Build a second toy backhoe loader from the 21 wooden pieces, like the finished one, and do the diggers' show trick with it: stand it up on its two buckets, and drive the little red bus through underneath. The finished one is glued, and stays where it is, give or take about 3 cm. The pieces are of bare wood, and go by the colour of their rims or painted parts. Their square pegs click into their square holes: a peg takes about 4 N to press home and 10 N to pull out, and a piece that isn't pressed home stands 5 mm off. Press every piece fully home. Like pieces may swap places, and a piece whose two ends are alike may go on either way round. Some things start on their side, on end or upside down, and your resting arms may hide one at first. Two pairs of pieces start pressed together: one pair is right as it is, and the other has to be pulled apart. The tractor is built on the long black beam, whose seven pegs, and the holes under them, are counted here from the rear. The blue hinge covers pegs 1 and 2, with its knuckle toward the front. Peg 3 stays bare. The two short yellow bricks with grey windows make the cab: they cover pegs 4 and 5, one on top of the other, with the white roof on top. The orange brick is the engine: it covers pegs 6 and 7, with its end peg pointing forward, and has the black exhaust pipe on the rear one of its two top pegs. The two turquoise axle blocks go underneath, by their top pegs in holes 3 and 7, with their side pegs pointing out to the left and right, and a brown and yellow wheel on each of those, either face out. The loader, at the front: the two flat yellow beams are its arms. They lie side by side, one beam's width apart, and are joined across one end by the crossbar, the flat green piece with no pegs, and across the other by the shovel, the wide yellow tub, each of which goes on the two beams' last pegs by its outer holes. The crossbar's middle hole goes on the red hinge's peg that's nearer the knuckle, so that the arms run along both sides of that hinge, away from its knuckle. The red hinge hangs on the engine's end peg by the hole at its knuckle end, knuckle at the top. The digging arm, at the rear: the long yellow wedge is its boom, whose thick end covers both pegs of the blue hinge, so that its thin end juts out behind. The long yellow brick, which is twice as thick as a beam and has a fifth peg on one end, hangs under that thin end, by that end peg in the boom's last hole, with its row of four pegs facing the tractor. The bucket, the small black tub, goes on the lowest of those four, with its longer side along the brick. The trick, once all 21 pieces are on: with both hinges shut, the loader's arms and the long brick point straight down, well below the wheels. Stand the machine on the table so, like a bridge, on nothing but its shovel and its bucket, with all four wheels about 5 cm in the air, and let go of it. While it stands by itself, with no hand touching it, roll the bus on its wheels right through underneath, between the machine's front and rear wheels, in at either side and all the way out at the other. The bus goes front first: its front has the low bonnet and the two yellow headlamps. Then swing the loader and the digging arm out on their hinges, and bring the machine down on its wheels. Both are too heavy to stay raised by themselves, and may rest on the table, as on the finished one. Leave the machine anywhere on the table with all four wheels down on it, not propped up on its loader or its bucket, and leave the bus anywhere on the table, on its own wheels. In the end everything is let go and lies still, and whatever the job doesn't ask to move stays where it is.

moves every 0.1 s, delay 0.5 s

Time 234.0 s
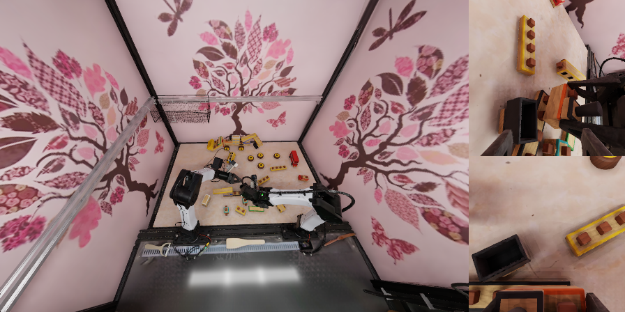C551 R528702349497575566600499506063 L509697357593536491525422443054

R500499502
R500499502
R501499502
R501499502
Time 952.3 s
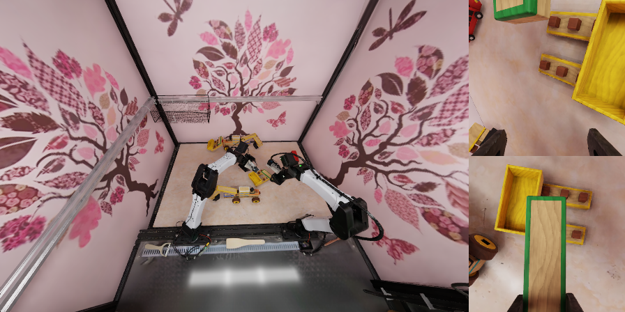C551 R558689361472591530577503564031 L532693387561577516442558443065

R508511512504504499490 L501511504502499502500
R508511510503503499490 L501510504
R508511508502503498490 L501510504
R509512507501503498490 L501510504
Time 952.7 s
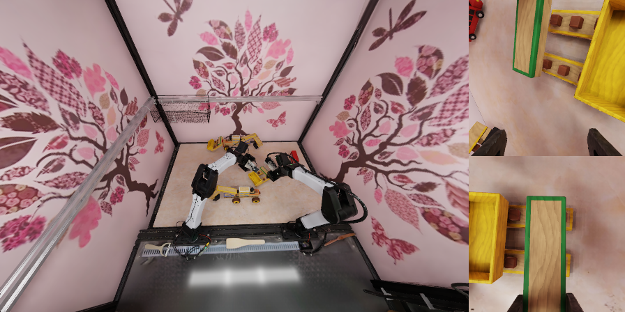C551 R557699373474590536583502556031 L532693387561577517442559444065

R508512506501503498490 L501510504
R509513505501502498490 L501510504
R509511504501502498490 L501510503
R508509504501502498490 L501508501
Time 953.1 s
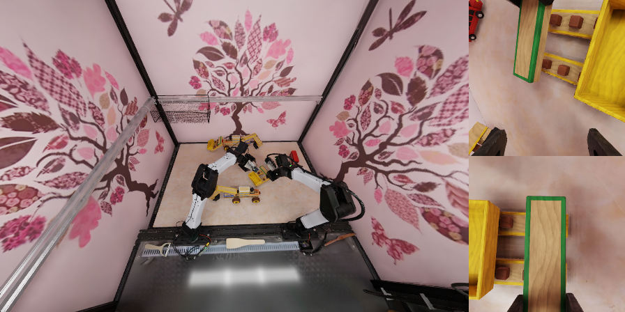C551 R558701375474589538584501555031 L532693387561577517442559444065

R507507505 L501504501
R507506505
R507506504
R507506504
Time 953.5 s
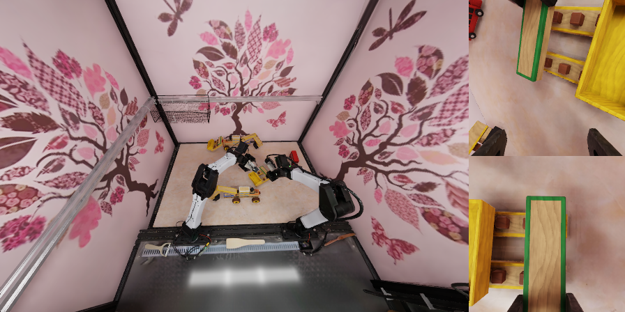C551 R558703375474589538584501554031 L532694388561578518441559444065

R507506504
R507506504
R507506504
R507506504
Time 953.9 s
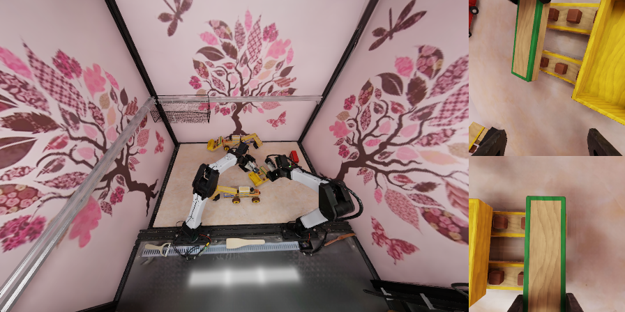C551 R558703375474588539584501554031 L532695388560578518441558444065

R507506503
R505504502
R503502501
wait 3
R500504500
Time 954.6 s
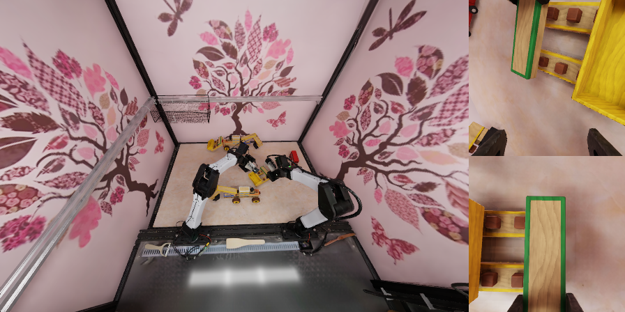C551 R559704376476589539585500553031 L532695388560578518441558444065

R498507500
R498509500
R497508501
R497506501
R497505501
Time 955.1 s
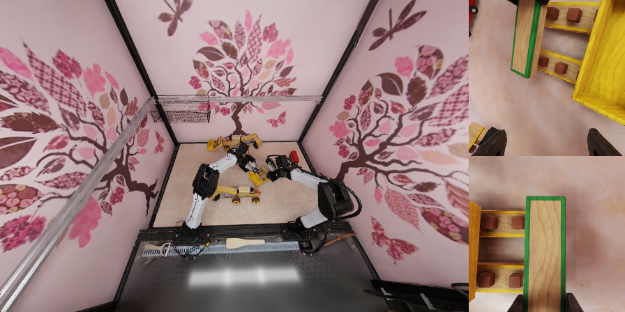C551 R560704376476589540585499553031 L532696388560578518441558444065

R497505501
R498505500
R498503501
R498501500
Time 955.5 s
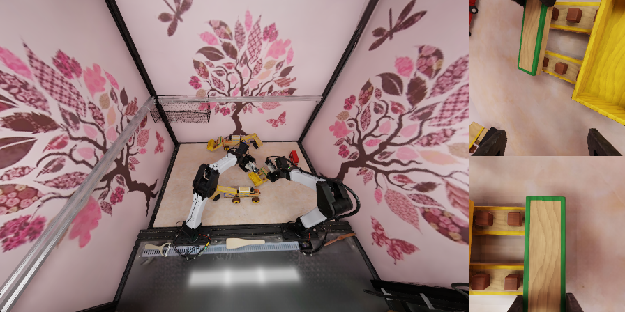C551 R560707376477589539585499553031 L532696388560578518441558444065

R497500500
R497500500
R498500500
R498501499
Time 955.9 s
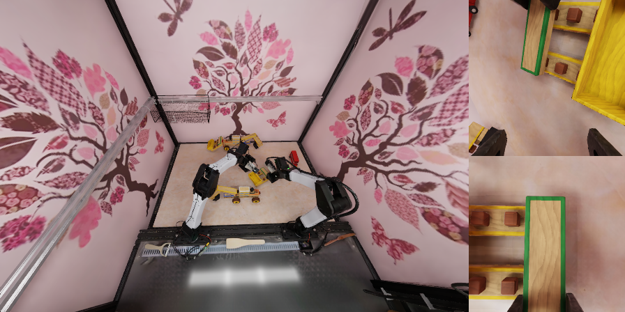C551 R560709376477589540585499552031 L532696388560578518441558444065

R498501499
R498501499
R498500500
R498500500
R498500500
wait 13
R500499501501501500490
R500500501
R500501501
R500503500
R500504500
R501506499
R501508498
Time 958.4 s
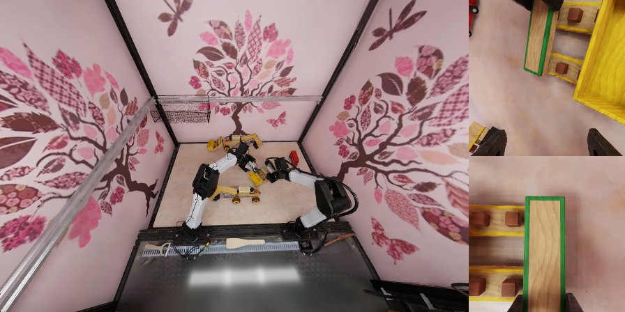C551 R559709376477589540585499553031 L532695388560578518441558444065

R501509497
R502509497
R502508497
R502508497
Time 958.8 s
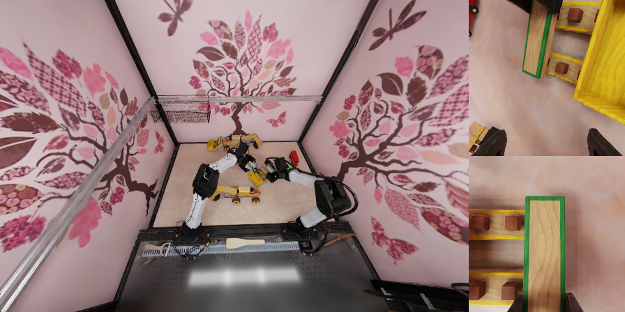C551 R559709377477588541585498552031 L532695388560578518441558444065

R502508496
R502508495
R503508494
R503508494
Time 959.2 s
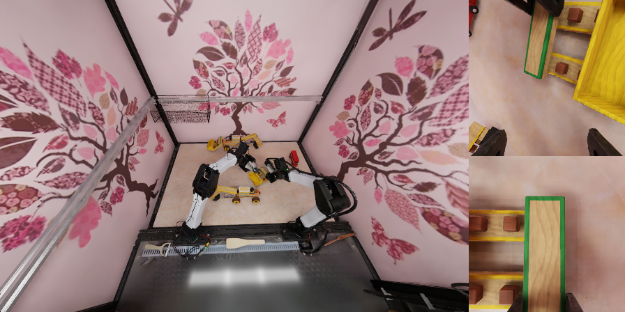C551 R559710377476588542585498552031 L532695388560578518441558444065

R503509494
R503508494
R503508493
R503509493
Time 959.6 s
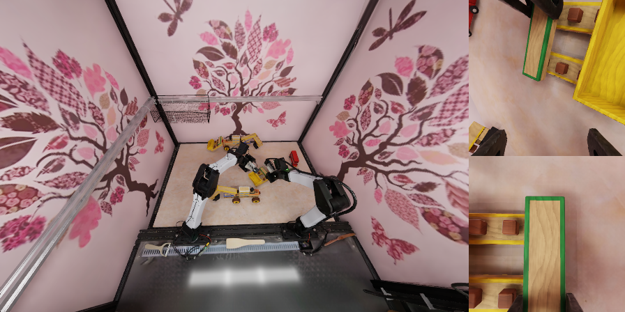C551 R559710378476587543585498552031 L532695388560578518441558444065

R503508493
R503508493
R503508493
R503508493
R501500497499500500490
R500492500500500500490
R500487499
R500483499
R503482496499501500490
R505481495499502500490
R504481498
R503481502
R501483505503501501490
